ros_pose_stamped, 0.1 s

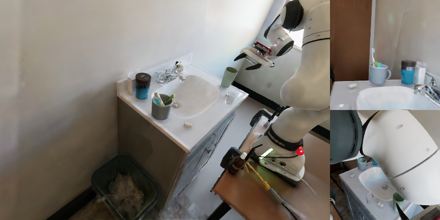R 348 -317 151, 32 93 -16, 95 -31 6, 90. Camera 117 742 579, 41 -63 -66, -75 -65 15
pose: {position: {x: 0.3477, y: -0.3170, z: 0.1508}, orientation: {x: -0.604, y: -0.463, z: -0.539, w: 0.360}}
gripper: {position: 0.0897}

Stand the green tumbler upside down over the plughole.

pose: {position: {x: 0.3479, y: -0.3392, z: 0.1058}, orientation: {x: -0.582, y: -0.452, z: -0.546, w: 0.399}}
gripper: {position: 0.0902}
